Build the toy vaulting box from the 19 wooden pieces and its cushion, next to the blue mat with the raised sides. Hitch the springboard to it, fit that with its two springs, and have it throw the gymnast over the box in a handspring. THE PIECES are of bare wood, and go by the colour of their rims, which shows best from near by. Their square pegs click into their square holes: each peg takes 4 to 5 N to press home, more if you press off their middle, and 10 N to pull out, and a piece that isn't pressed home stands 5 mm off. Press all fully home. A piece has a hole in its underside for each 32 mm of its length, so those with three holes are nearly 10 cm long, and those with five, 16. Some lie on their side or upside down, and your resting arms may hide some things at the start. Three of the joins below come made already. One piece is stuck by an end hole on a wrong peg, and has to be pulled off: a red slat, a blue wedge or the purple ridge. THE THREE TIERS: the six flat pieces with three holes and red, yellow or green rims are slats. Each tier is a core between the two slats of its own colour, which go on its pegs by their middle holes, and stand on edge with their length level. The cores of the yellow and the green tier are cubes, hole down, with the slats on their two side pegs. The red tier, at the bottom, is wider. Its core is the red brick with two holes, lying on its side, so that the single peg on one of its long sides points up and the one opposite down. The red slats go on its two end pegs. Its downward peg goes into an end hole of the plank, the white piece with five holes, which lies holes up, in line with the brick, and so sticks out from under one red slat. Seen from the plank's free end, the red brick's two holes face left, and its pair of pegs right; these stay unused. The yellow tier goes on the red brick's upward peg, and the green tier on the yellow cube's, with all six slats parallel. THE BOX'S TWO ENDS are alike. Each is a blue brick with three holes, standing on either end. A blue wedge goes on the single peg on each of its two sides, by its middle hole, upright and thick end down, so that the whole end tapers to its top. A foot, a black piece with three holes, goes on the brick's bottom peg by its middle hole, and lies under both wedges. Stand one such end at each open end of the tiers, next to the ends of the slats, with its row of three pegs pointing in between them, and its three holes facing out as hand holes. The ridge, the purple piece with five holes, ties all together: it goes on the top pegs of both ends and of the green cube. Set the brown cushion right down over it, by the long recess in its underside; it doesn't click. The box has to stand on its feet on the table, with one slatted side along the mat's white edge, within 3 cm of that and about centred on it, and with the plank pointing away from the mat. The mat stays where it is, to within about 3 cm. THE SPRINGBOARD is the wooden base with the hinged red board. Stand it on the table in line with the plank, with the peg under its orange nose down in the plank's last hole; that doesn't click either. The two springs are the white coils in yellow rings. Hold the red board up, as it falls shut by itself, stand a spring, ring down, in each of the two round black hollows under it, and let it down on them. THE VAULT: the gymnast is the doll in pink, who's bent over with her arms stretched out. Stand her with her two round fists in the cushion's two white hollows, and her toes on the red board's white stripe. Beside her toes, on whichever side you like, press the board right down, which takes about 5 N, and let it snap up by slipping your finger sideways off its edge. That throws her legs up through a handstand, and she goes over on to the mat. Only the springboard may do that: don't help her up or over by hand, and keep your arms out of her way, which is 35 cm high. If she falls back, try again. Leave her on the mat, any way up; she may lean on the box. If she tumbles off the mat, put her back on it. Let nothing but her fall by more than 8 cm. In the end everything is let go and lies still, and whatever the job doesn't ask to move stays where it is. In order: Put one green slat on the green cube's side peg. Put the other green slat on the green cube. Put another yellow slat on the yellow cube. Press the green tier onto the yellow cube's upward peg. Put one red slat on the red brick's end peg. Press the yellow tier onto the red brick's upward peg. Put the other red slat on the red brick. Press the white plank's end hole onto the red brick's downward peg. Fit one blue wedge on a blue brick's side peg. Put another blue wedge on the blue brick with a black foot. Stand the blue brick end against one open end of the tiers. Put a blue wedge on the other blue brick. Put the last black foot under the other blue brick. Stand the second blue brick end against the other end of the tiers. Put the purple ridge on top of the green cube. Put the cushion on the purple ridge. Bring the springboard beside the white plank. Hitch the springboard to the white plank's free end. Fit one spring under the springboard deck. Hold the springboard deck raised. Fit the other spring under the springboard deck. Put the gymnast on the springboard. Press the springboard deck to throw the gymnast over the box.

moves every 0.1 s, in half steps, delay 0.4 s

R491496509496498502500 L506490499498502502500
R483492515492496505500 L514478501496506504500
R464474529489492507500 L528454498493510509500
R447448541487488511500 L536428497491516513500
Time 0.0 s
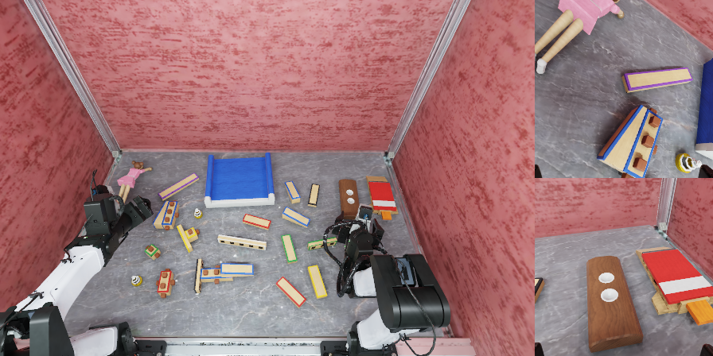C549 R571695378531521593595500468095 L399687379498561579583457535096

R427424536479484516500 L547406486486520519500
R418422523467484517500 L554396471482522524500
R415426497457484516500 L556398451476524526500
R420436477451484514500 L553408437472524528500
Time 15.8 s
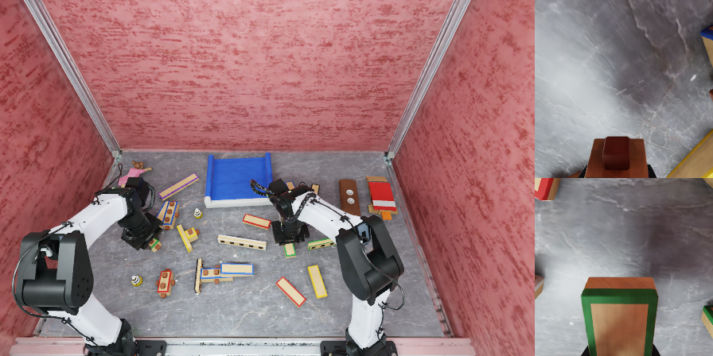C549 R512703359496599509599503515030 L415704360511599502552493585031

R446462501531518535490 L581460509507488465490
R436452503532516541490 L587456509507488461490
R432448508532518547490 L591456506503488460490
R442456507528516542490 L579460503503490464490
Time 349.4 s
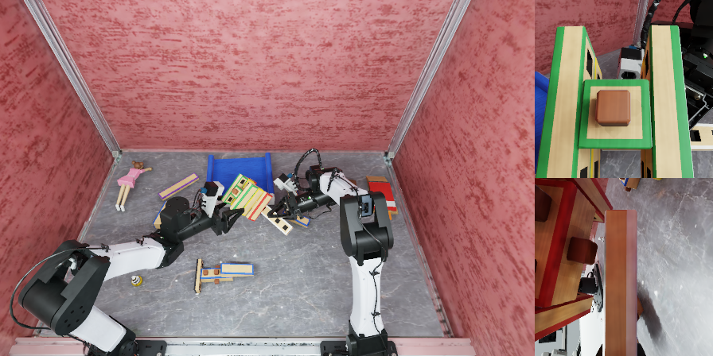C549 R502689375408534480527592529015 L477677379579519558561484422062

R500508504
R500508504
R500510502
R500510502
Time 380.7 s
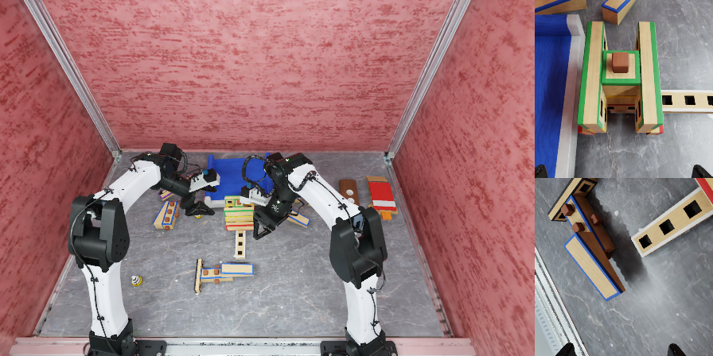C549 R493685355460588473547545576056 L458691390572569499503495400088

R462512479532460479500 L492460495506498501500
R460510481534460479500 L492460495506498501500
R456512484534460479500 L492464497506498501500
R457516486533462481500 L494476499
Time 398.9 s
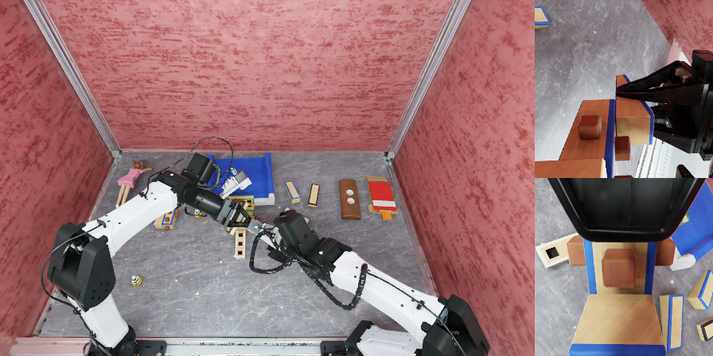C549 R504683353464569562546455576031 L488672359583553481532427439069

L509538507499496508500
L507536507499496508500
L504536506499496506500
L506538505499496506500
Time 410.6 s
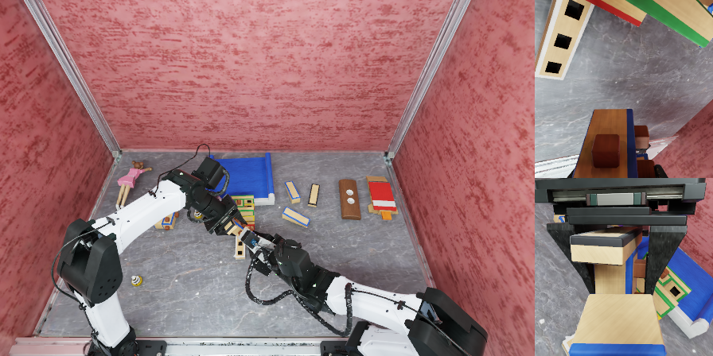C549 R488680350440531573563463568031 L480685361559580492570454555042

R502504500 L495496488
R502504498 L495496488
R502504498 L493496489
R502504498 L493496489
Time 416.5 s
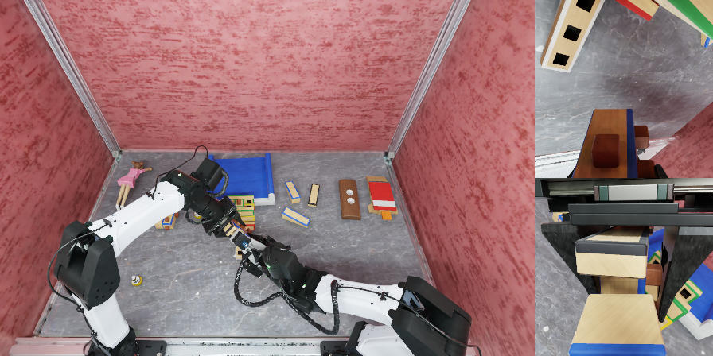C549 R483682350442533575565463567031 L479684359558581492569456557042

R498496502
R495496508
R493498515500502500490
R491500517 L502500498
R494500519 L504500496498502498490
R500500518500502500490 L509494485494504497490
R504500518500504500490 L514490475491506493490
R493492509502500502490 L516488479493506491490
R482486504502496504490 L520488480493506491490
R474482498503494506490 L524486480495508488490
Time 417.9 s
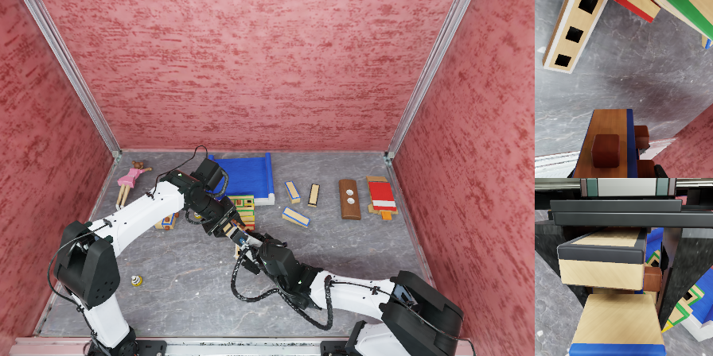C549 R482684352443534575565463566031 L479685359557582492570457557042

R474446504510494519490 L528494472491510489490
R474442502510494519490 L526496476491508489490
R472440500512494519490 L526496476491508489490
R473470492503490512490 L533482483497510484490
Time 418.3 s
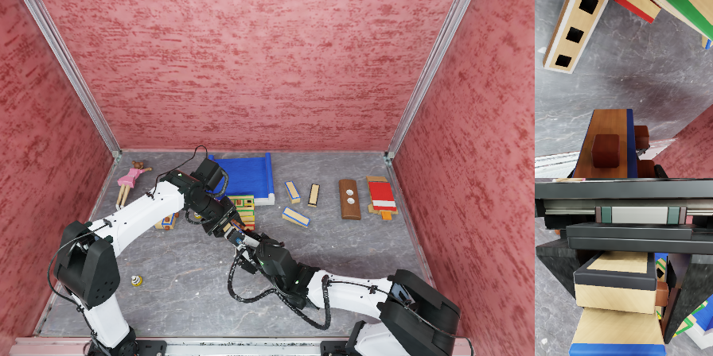C549 R480682352442533575565463566031 L479685359558581492570457557042

R477500484496488502490 L540470493502510480490
R476508482494486501490 L540466495502510478490
R476508482494486501490 L542466494504510478490
R476508480494486501490 L542464494504510478490
R473492488496496502490 L537474489500508480490
R471476494500506504490 L533482485497508484490
R474480498498512500490 L531482483497508484490
R478484500498516498490 L531482481495508484490
R482486500498516496490 L528484480495508486490
R486490501497518494490 L526484478493508487490
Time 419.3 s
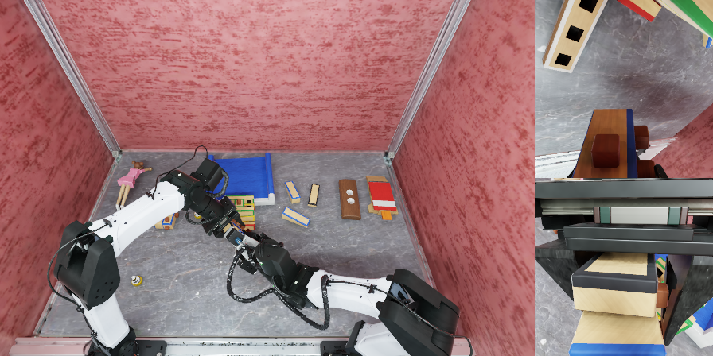C549 R480682352445533576566462565031 L479685359558581492570457557042

R499498510497514494490 L525484468489510487490
R508506517497512494490 L523482460487510487490
R510508519498508496490 L522482458485510487490
R505508516502506496490 L526478450483512485490
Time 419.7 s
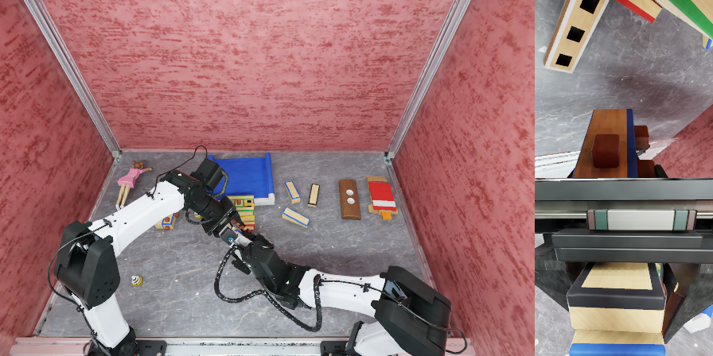C549 R479683353456537582571459557031 L479685359557581492570457557042

R507510513505506494490 L529476443479514484490
R507512513507504493490 L531474437478514482490
R509512511509504493490 L535470435476516482490
R511510511500502500490 L533472437476514482490
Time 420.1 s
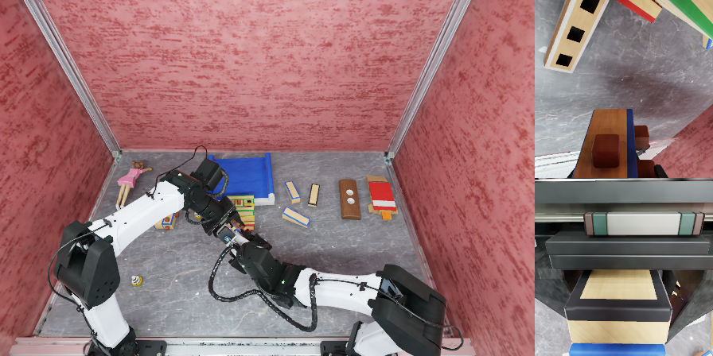C549 R479683353458538583572458556031 L479685359557581492570457557042

R513510511493498507490 L533472435476514482490
R509508509492506503490 L531474439477512484490
R507506507492516499490 L531474441479512484490
R509506507491508491490 L531474439479514484490
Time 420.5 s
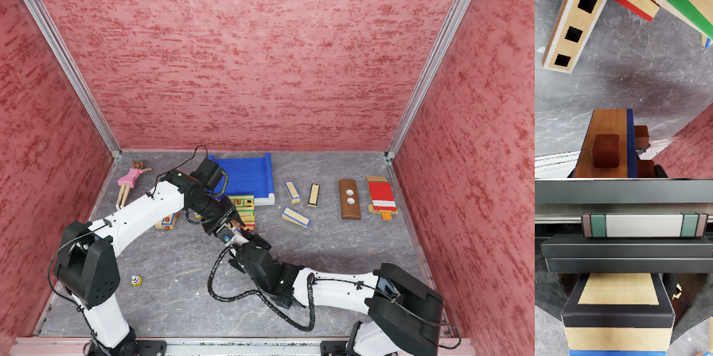C549 R478683354459537583572457554031 L479685359558581492570456556042

R511504511493500485490 L531474441480514482490
R511506513499500492490 L533474445480512482490
R511508511502502498490 L533474443480514482490
R511508509 L533474443481514484490
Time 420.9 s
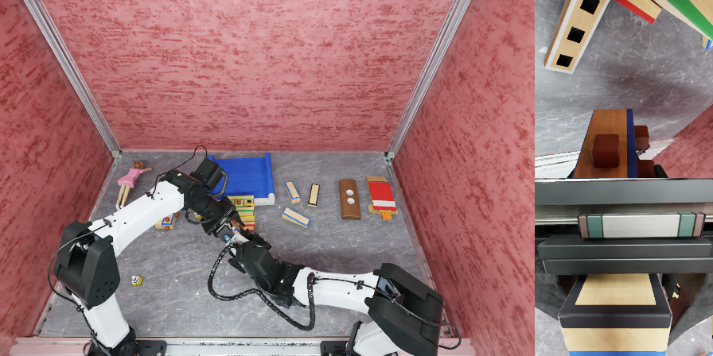C549 R478683354459539583573459555031 L479685359557581491570457557042

R511508509 L533474443481514484490
R511508509 L533474443481514484490
R513508509 L533474443480514482490
R513508509 L533474443480514482490
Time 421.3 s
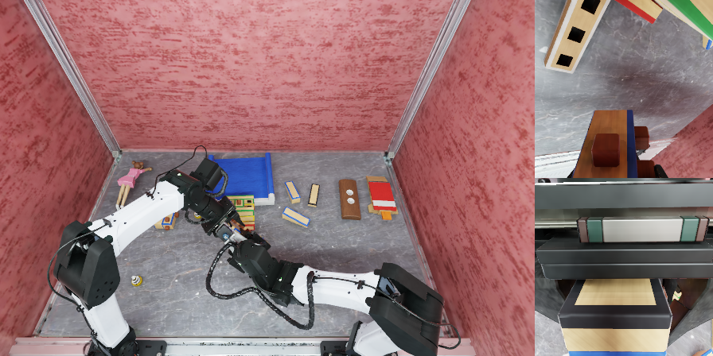C549 R478683354459540582572459555031 L479685359558581492569457558042

R511508509 L533474443481514484490
R511508509 L533474443481514484490
R511508509 L533474443481514484490
R511508509 L531476445481514484490
R511508509 L532476447483514483490
R511506507 L527480460487510487490
R510504505 L522486470491508489490
R508502503502500498527 L518490480493506491490
R508502501504500500527 L513494489497504494490
R508500501504500500523 L508496495498502496490
R506502497 L504498502502502498490
R508504497 L504498502
R508504497 L504498502
R511502491 L504498502
R515500483 L506498499
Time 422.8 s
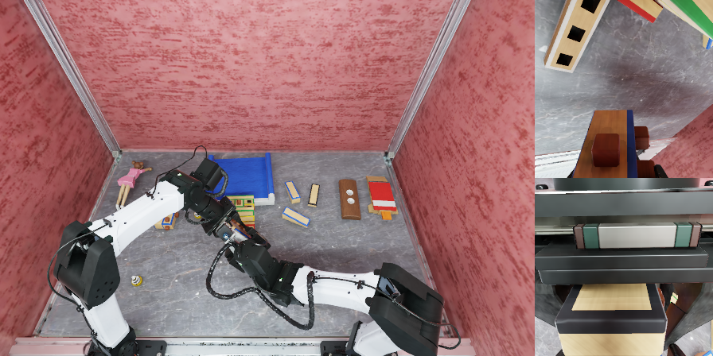C549 R478682354459538583573459555056 L479685359558581492569457558042

R524494472 L506498499
R531490463 L504498500
R542488450499502494500 L504502496
R551494443495504490500 L501506492506504499490
R576508455490504483500 L501508490508506499490
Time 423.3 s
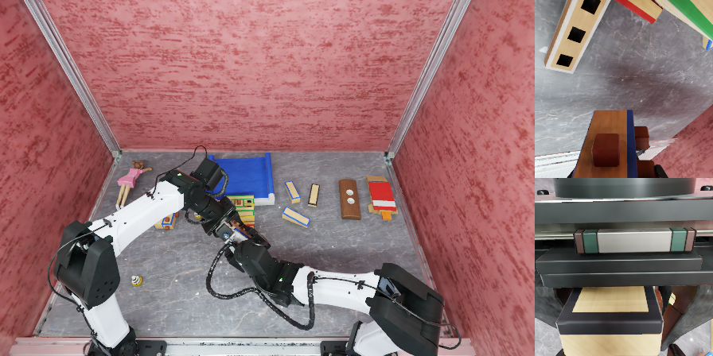C549 R478681354458537583573459555056 L479685359557581492569457558042

R600520471488504477500 L499506488510506501490
R607532485488504473500 L499496492514506499490
R608550499485500469500 L498490498514504499490
R601564507481494465500 L498488500514504499490
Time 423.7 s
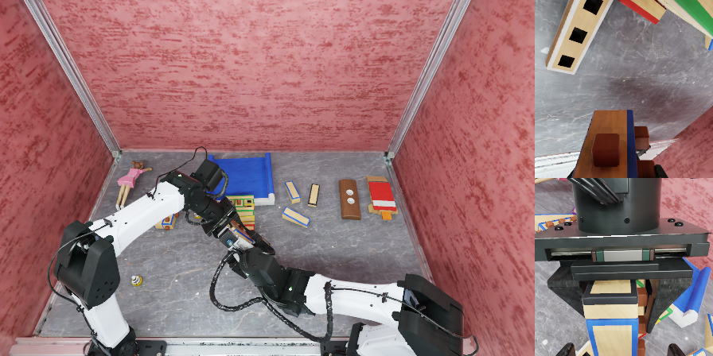C549 R481673346455533583573461556056 L478687358557582490570458558042

R595572512479490464500 L498490502512502499490
R580578519473482462500 L498490500512502499490
R564582525467474461500 L500490500510502499490
R542576517467472465500 L500488502510502497490
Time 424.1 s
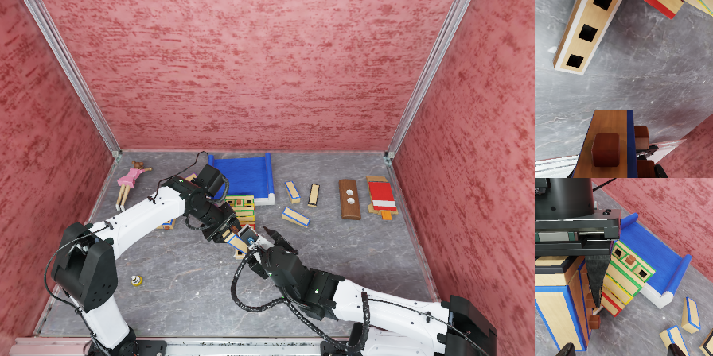C549 R496672347460537584574459553056 L478688356556582491571457555042

R524568522462466473500 L500486504508502497490
R511556531460462479500 L500488504508502497490
R506544526465468487500 L500486504508502497490
R508548525465470493500 L500486502508502497490
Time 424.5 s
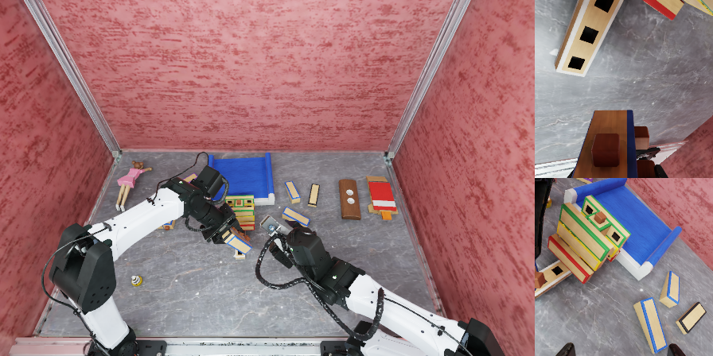C549 R511679356467551579569455557056 L478689356556583492572457555042

R508552523462468497500 L500486504508502497490
R509552529462470499500 L500486504508500497490
R519552535462472505500 L500486504508500497490
R519552529463472511500 L500486504508500497490
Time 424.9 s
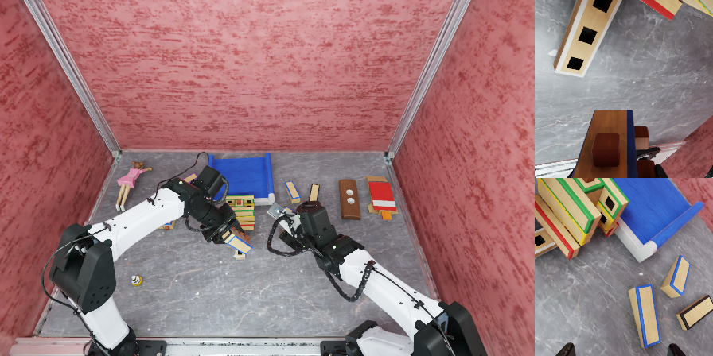C549 R514684364463564568560460570056 L478689356556583492572457554042

R522552528463472515500 L500488502506500497490
R528556524465476519500 L500486502506500497490
R525554514470476521500 L500488502506500499490
R520550502472478522500 L500492502
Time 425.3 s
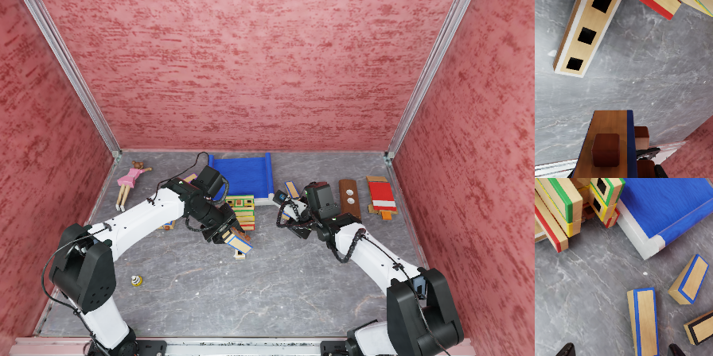C549 R519690376458572555555472579056 L478689356556583492572456554042

R512540495476480520500 L500492502
R505534488480482520500 L500492502
R502532482481484518500 L500492502
R502532480481488516500 L500492502
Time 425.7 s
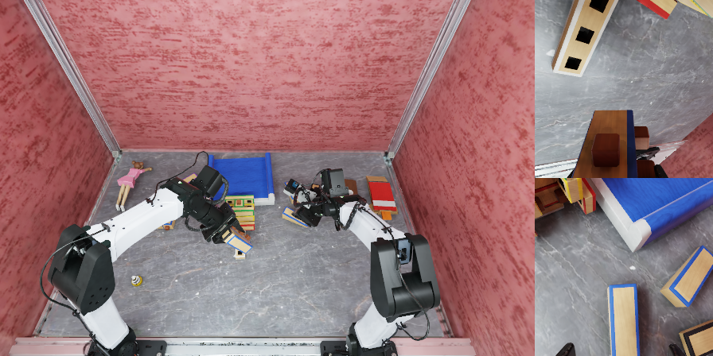C549 R526697386450574546553484583056 L478688356556583493572456554042

R500530478483490513500 L500492502
R500526478483490513500 L500494500
R498520478485490511500
R498522480487492511500
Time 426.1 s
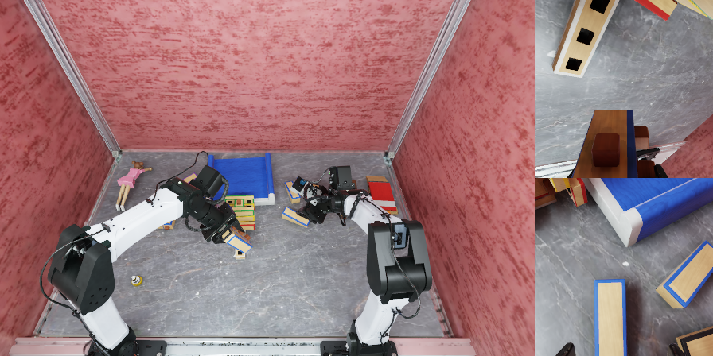C549 R529700389444572541551490586056 L478688356556583494572456553042

R496526476487492509500
R496528474487492509500
R494526474487492509500
R494522472487492509500
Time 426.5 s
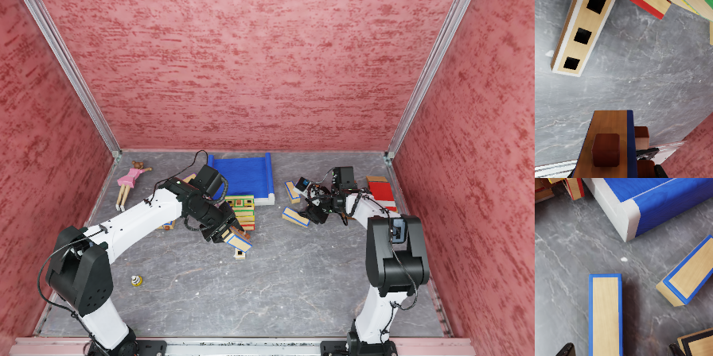C549 R530702390442571540550493586056 L478687356556583495572455553042

R493520470487494507500
R493518470487494507500
R493518470487494507500
R493518468485494507500
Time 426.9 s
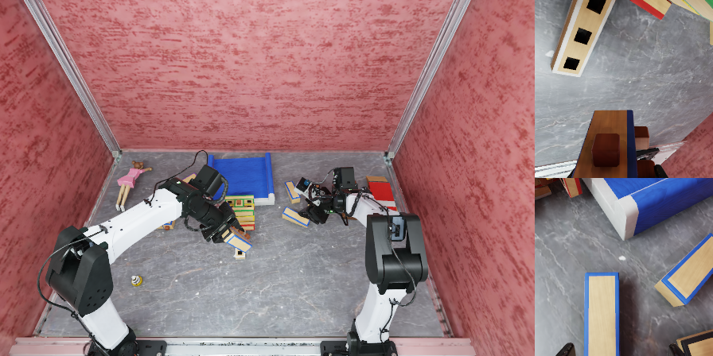C549 R531704390441571539550493586056 L478687356556583495572455553042

R493518468485494507500
R493520468485494507500
R493518468485494507500
R493518468485494507500
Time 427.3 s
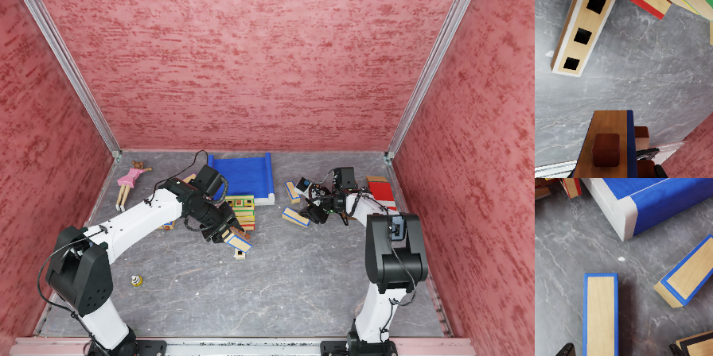C549 R531704390441571540550493586056 L478687356556583495572455553042

R493518468485494507500
R493518468485494507500
R493518468485494507500
R495520470484494505500
R498518474486496505500
R498514480490498503500
R499508486494498503500
R499506486
R499508486
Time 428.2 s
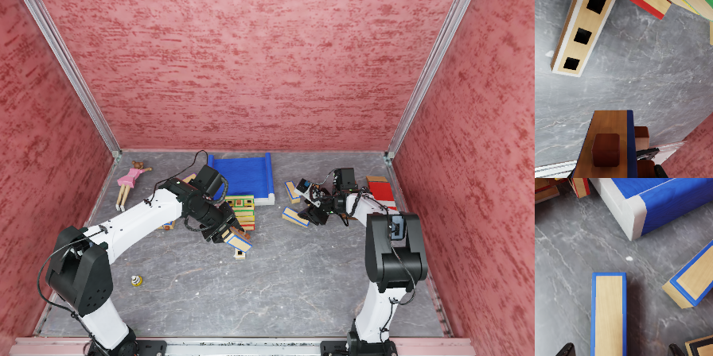C549 R530705388439571536548497588056 L478687356556583495572455553042

R499508486494500501500
R499508488494500501500
R499508486494500501500
R499508488494500501500
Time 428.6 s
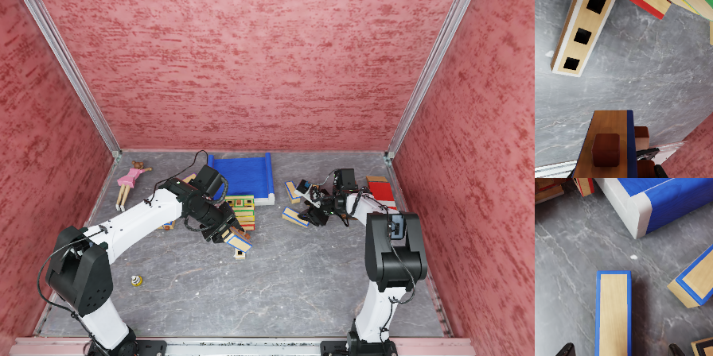C549 R530705388438570535548498588056 L478687356556583495572455553042

R499508486494500501500
R501508488494500501500
R495514488494500501500
R491520491494498499500
R487526493
R484530495
R482530500
R476532502
R478534504
R480534502
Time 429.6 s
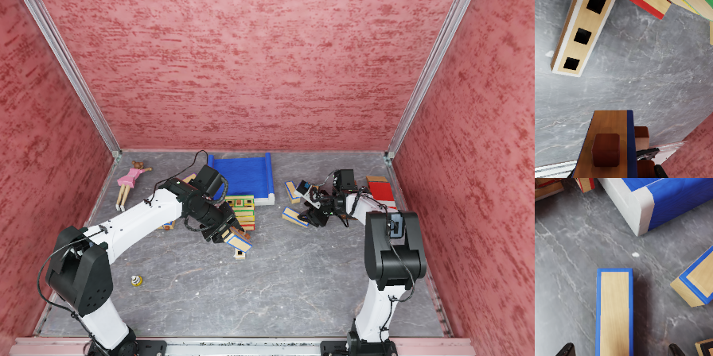C549 R530707388438571534547499588056 L478687356556583495572455553042

R484532501
R488528501
R490526501
R492528499498504496500
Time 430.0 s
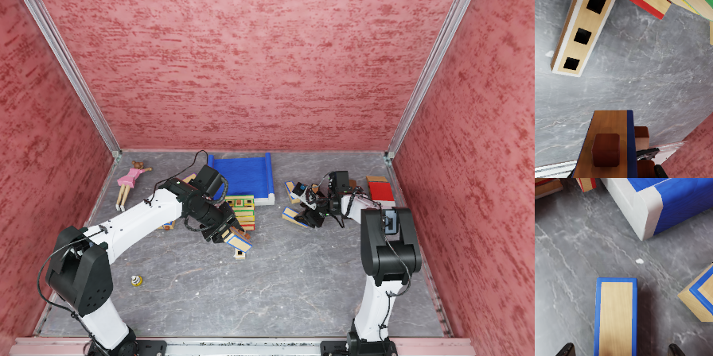C549 R526710389437570533546499589056 L478687356556583495572455553042

R492528499498504496500
R492526497496504496500
R494524499496504496500
R498520496496504496500
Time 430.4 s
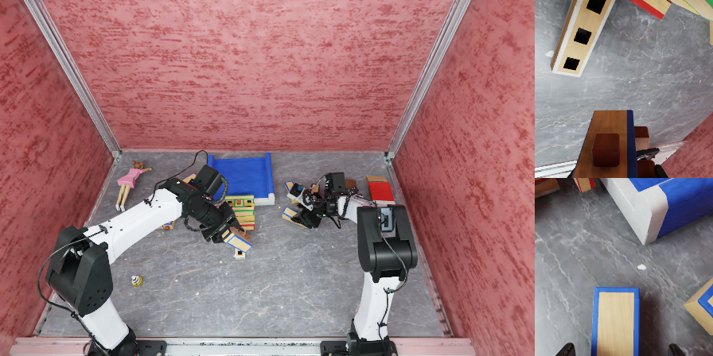C549 R525712390436570533545499589056 L478687356556583495572455553042

R500516496496504494500
R500514496497504494500
R500514496497504494500
R500514496498504496500
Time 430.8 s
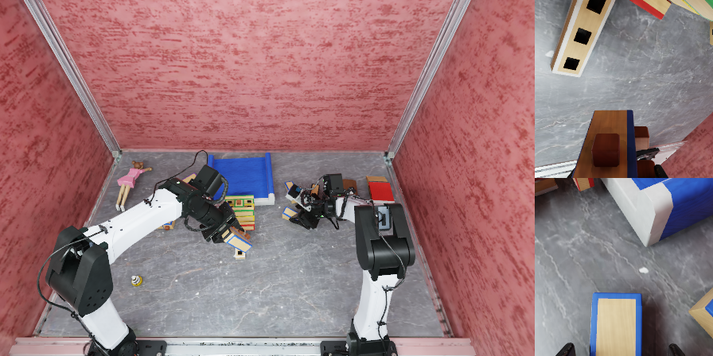C549 R524714391436569533545499589056 L478687356556583495572455553042

R499514494496504496500
R499514494496504494500
R499516492496504494500
R499516494496504494500
R499516494496504494500
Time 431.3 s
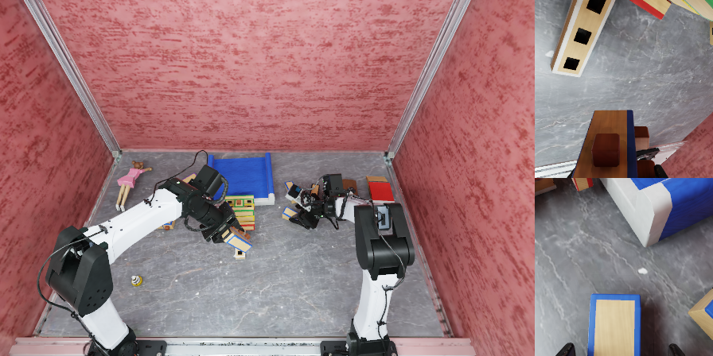C549 R523714391436569534545499589056 L478687356556583495572455553042

R501516494496504494500
R501516494496504494500
R501514494496504494500
R501514494496504494500
R501516494496504494500
R501514494496504496500
R501516494496504494500
R501516494496504494500
R501514494496504494500
R501514494496504494500
R501516494496504494500
R501516494496504494500
R501514494496504494500
R501516494496504494500
R501514494496504494500
R501514494496504494500
R501514494496504494500
R501516494496504494500
R501516494496504494500
R499514494496504496500
R499514494496504496500
R501512494496504496500
R501512494
R501512492
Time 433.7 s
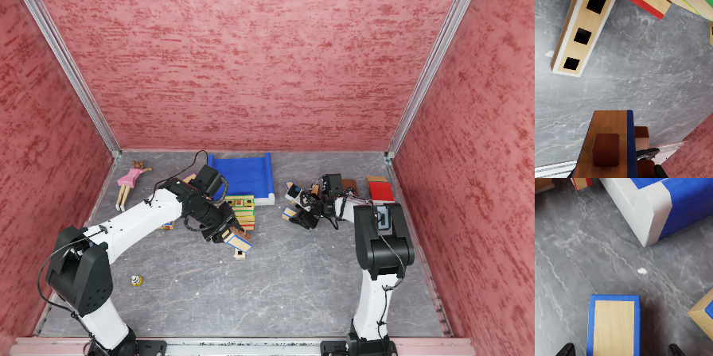C549 R523714391437570534546498589056 L478687356556583495572455553042

R499512492
R499512492
R499510494
R500510496
R502510496
R502510496
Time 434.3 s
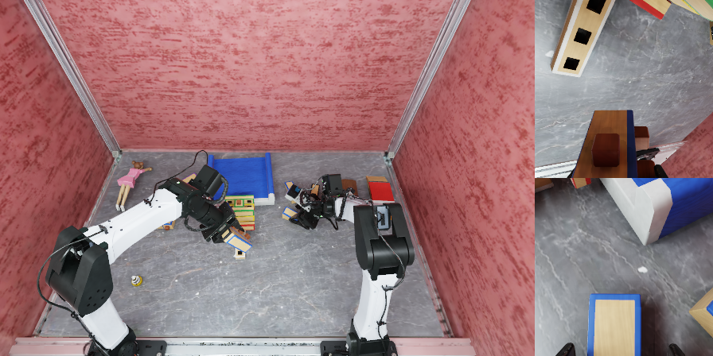C549 R523715391437570534546499589056 L478687356556583495572455553042

R502510496
R502510496
R502510496
R499510494
R500508496
R500504498500500500460
R500500500500500500460
R500500500500500500462
R500500500500500500470
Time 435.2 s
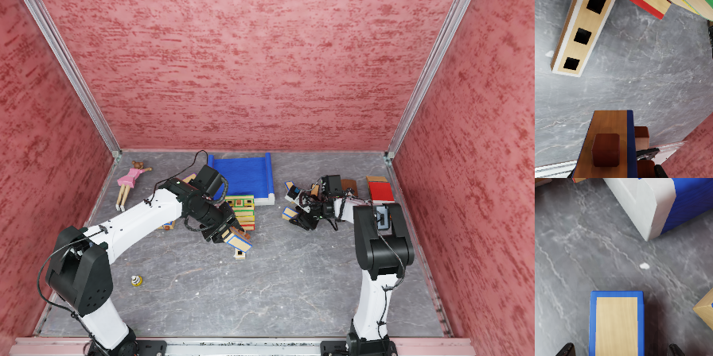C549 R523716390438571533547500588056 L478687356556583495572455553042

R500500500500500500470
R500500500500500500470
hold
hold
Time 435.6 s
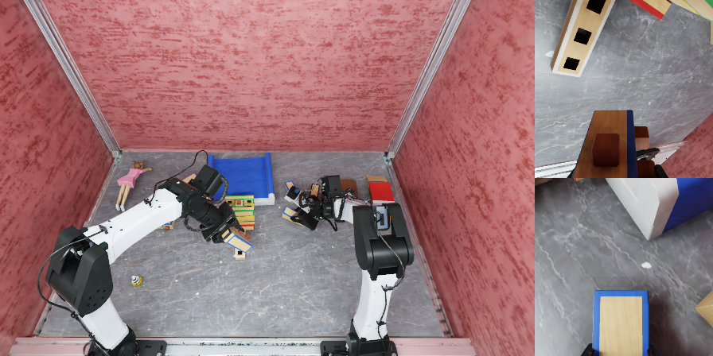C549 R523716390438571533547499588030 L478687356556583495572455553042

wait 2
R500488500 L500500504504504498490
R500474500 L499500506506508496490
R498448500 L497498510513514491490
R494420503500498502490 L497496512517518485490
R482394502504492504490 L493492517520522480490
R470372503508486505490 L496486520524524478490
R462370499511482507490 L500484520526524478490
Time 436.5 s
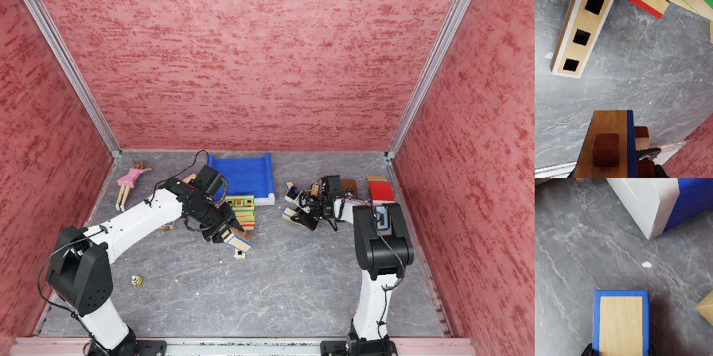C549 R523716390438572533547500588030 L478688356556582495573453549042

R453378488509476511490 L502482518528526478490
R448384476507472513490 L502482518530528477490
R445388471505470514490 L500482520530526477490
R441384465507466515490 L500480518532526477490
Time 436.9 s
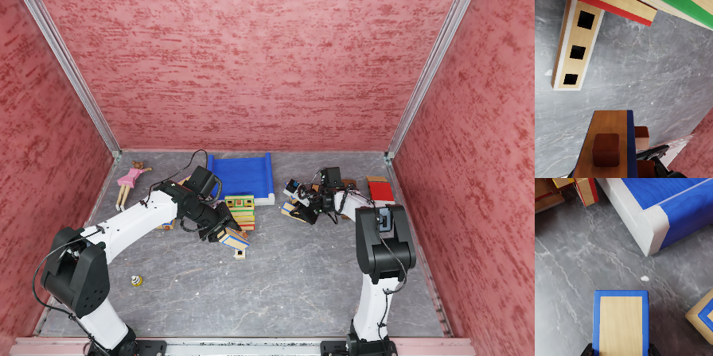C549 R521705391438572531545500589031 L476688359561579497574444538042

R439378463510464519490 L500480518532526477490
R440384459510464519490 L500478518532526477490
R442384453510464521490 L500476518534526477490
R441386449508464521490 L497478516536526479490
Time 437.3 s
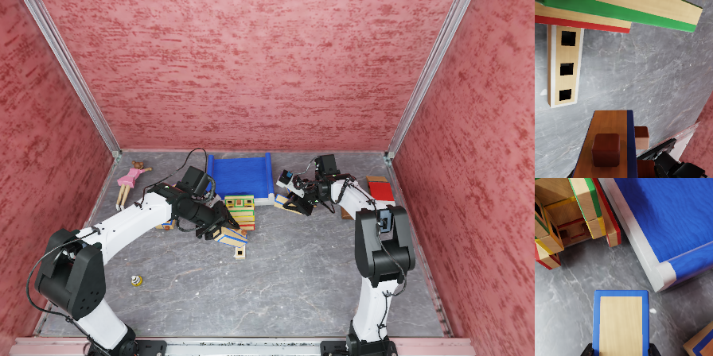C549 R514694390432570524534501594031 L474688361566575500573435522042

R443388447508466521490 L499476514534526479490
R445386444508466523490 L497474516536524479490
R447390438508466523490 L498474518538524479490
R449392438506466524490 L495476514538524479490
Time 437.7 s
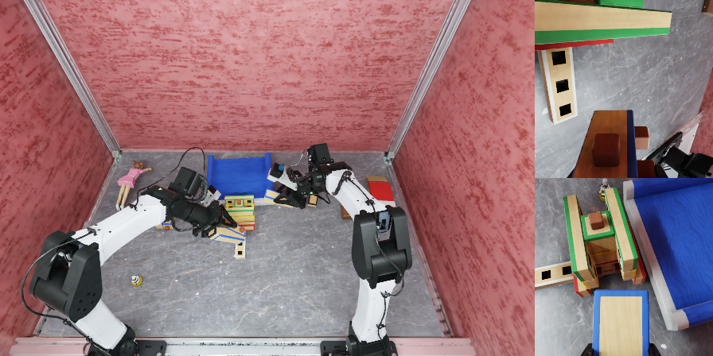C549 R506683387425565515520500598031 L472688363572570502570428505042

R448394434506466524490 L497474514538524481490
R448396428506466524490 L497474514540524480490
R451406426504468524490 L497472514540524480490
R453422426504470522490 L493472515544526480490
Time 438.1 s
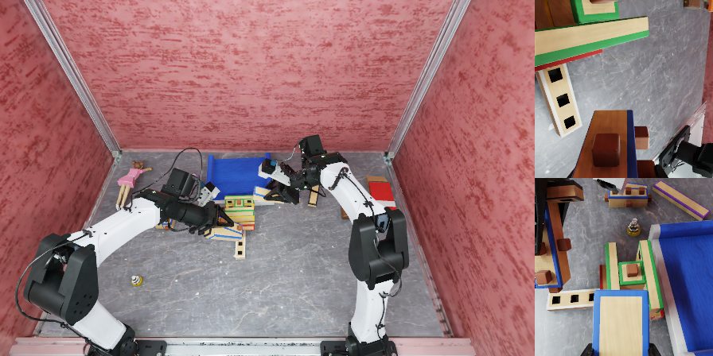C549 R498672381420559506506498600031 L470687364576565505565425488042

R454430428504474522490 L489470515550528480490
R465444439504480520490 L487468513554528479490
R476452450506486518490 L487466511558530479490
R489454463505490516490 L487464509560530479490
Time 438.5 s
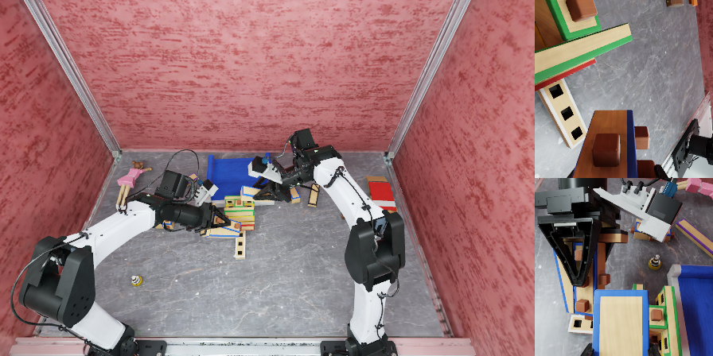C549 R490663374416554495492496600031 L468686366580560508559425471042

R496454474507494515490 L487464509563530481490
R498452480507494513490 L487466507565528480490
R498454478505494514490 L486464505565528482490
R498452478505496514490 L490464505567528482490
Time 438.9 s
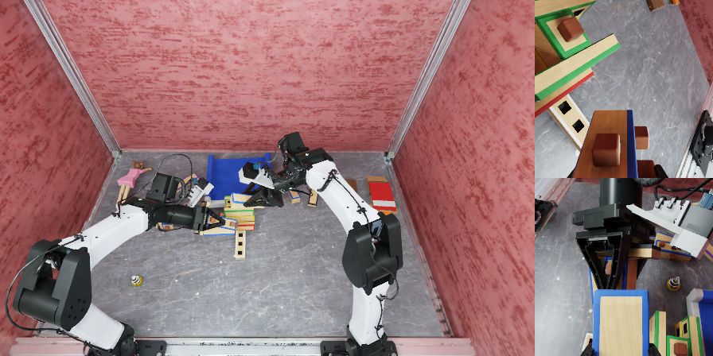C549 R485663369415551489485496599031 L465685367584553511551431449042

R498452480505496514490 L492464505567528484490
R500452478503496512490 L500466504567526486490
R500452478503494512490 L506468501567526488490
R500452478503494512490 L516468501567526488490
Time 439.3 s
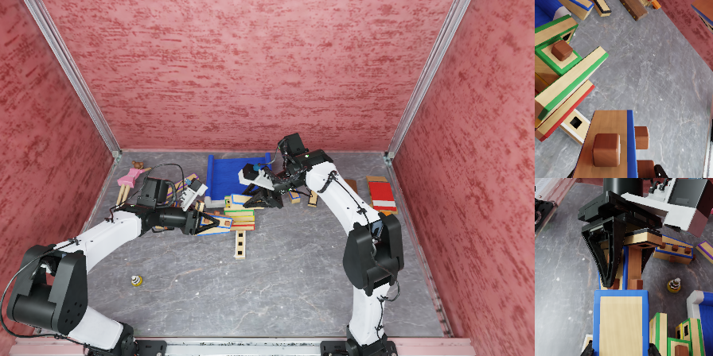C549 R485663369414551490485495599031 L461683368588545515541444428042

R500452478503494512490 L522468502567524490490
R500452478503494512490 L534468501567524490490
R500452478503494512490 L544466498567524490490
R500452478503494512490 L556460493567522490490
